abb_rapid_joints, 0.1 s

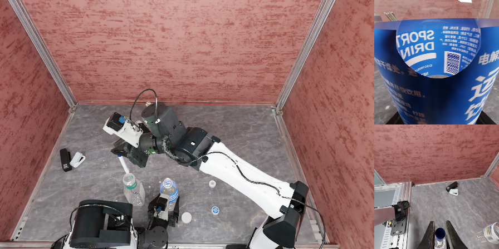R joints 56 93 100 -33 -24 -11, 204 129 383, 12 90 -41, 99 -13 1, 12. L joints -84 119 25 78 -69 -16, 185 0 73, 96 -26 -11, -26 -97 -1, 62. Camera -121 -62 886, 63 0 -77, 1 -100 1
T_ROB_R: MoveAbsJ [56.2,92.8,99.6,-33.1,-23.9,-11.0], vmax, fine, tool0;
T_ROB_R: g_MoveTo 11.8;
T_ROB_L: MoveAbsJ [-83.7,118.8,24.8,77.8,-68.9,-15.6], vmax, fine, tool0;
T_ROB_L: g_MoveTo 62.1;

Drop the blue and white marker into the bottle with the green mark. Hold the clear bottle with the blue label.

T_ROB_R: MoveAbsJ [57.0,92.3,96.2,-28.8,-23.2,-10.5], vmax, fine, tool0;
T_ROB_R: g_MoveTo 0.0;
T_ROB_L: g_MoveTo 21.1;
